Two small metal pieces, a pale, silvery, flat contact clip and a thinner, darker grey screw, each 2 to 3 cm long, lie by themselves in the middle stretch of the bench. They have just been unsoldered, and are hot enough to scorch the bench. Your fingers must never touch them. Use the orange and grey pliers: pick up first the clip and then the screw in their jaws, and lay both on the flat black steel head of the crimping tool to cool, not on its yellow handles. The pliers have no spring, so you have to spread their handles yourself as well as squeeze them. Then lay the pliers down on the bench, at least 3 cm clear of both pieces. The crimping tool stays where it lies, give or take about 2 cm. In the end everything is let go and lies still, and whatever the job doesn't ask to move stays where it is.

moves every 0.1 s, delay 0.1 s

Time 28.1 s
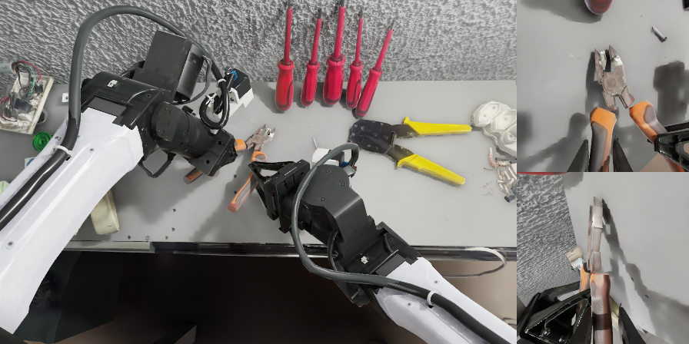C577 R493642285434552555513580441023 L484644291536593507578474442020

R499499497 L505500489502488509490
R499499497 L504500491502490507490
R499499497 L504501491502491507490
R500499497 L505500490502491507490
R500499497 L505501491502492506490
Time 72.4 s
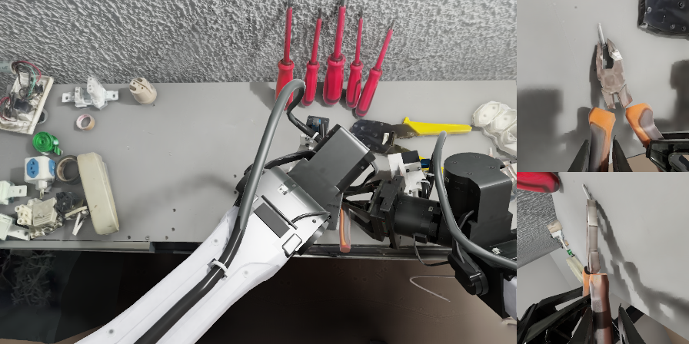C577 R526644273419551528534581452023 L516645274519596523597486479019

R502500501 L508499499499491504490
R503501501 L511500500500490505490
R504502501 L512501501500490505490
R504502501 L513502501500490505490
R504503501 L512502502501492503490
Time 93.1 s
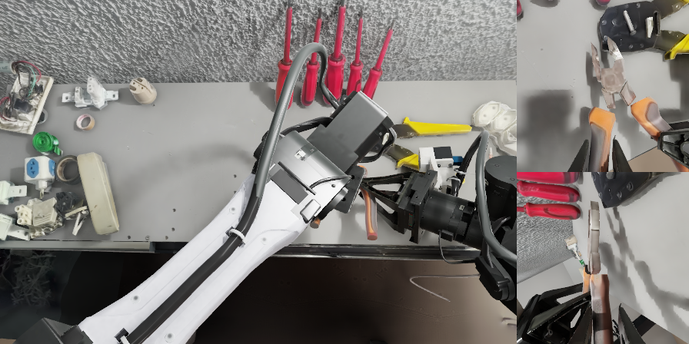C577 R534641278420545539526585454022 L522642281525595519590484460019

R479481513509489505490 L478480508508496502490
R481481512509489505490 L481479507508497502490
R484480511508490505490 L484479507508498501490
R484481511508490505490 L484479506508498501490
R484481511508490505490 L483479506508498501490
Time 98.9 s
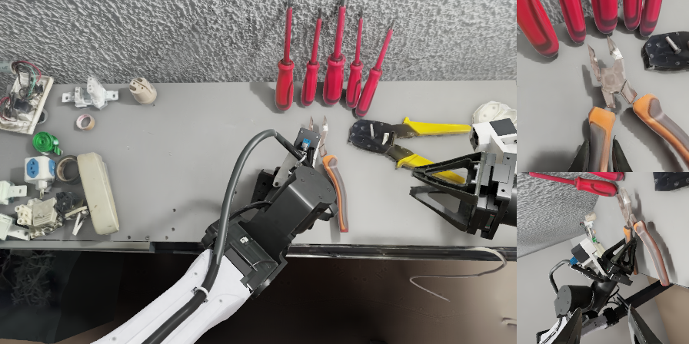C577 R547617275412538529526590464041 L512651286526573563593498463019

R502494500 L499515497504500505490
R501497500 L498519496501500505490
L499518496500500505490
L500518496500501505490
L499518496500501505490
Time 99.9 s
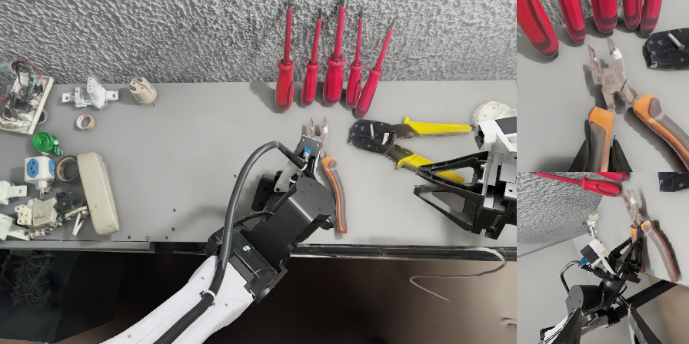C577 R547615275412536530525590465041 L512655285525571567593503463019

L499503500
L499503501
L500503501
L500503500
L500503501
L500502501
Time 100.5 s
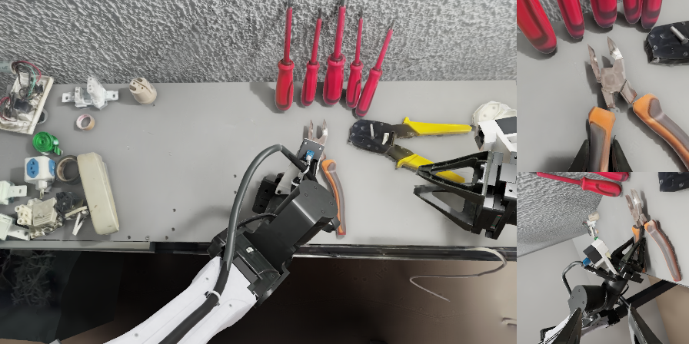C577 R547615275412536530525590465041 L512655285524570567593504463019

L500502500
L500502500
L500502499
L500502499
L500502499499501500520
L501502499499501500520
L501502498499501500516
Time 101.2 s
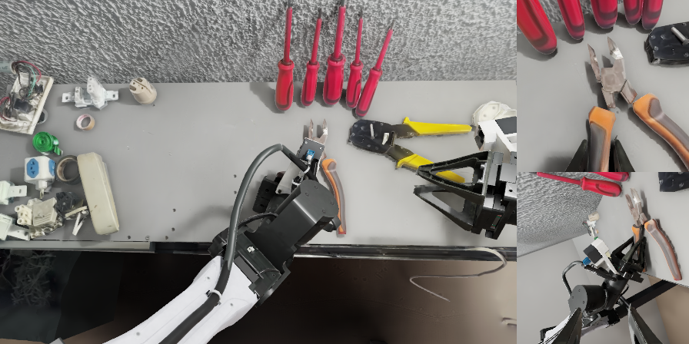C577 R547615275412536530525590465041 L512655285523570567593504464037

L501500498
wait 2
L501493495
L500487492
L498470485
L499454478
L502438475503500496500
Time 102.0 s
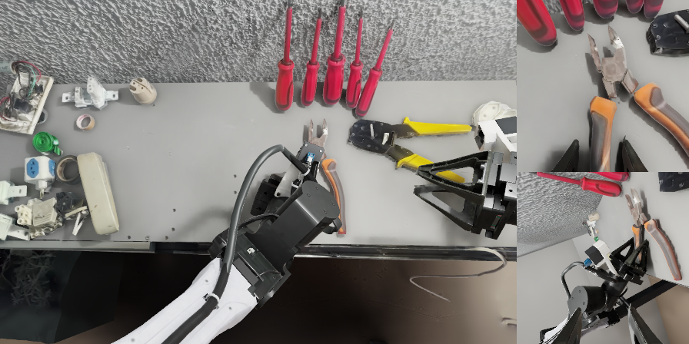C577 R547615275412536530525590465041 L511654282521574564592506462038

L501432476504499494500
L497443481504497495500
L496455487504496496500
L496470494504496497500
L498477500504496497500
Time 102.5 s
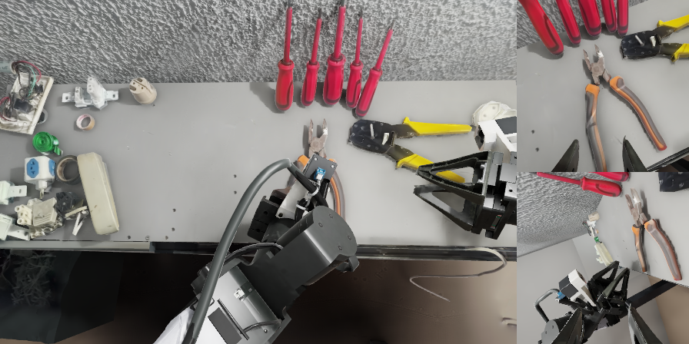C577 R547615275412536530525590465041 L512636272524574563591505460038

L498479503505496496500
L499480503505496496500
L499479503505497496500
L499480503505497496500
L499483503504497497500
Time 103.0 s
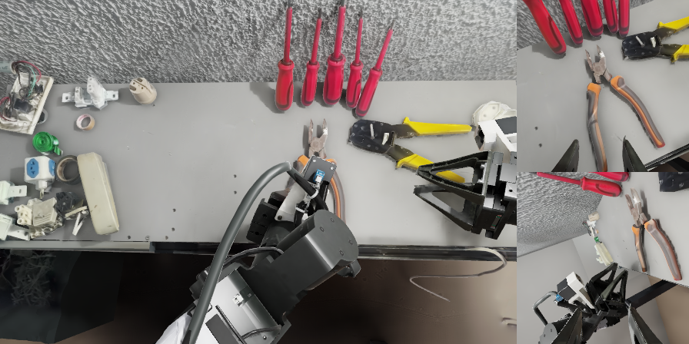C577 R547615275412536530525590465041 L512635272523573564592505461038

L500490502502498498500
L500497501
hold
hold
hold
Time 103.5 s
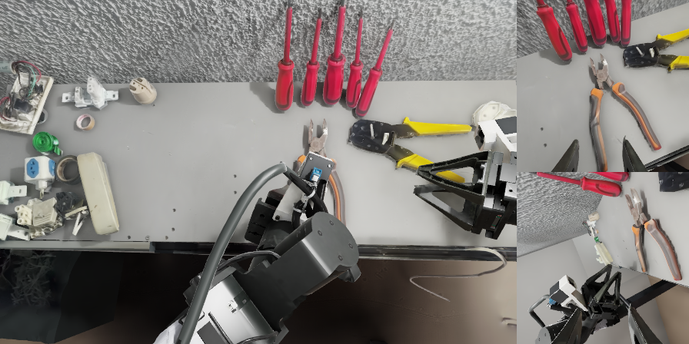C577 R547615275412536530525590465041 L511632273523571567593504463038

hold
hold
hold
hold
hold
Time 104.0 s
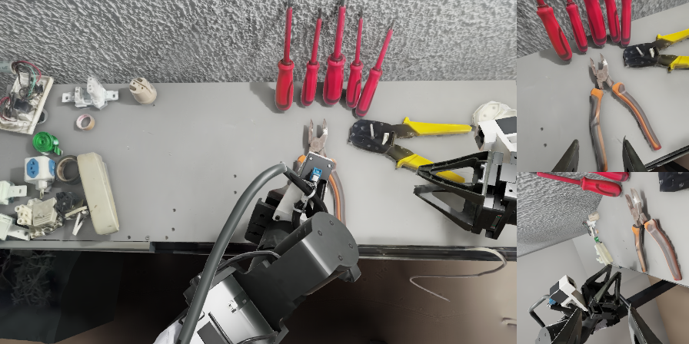C577 R547615275412536530525590465041 L511632273523571567593504463038

hold
hold
hold
hold
hold
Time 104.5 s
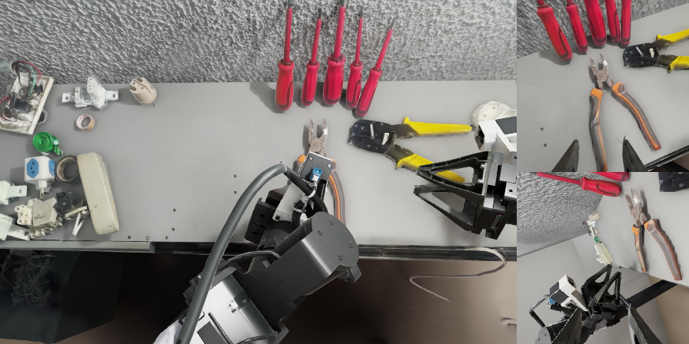C577 R547615275412536530525590465041 L512631273523571567593504463038

done
